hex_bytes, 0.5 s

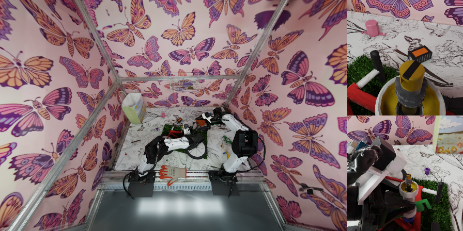R 182 650 449, -97 24 -1, -1 -1 100, 93. L 73 741 445, -27 34 90, 96 0 29, 22. Camera 883, -1 77 64, 100 2 0

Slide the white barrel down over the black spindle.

6568F583F76368E7EE3277F98067FF800800800FFF
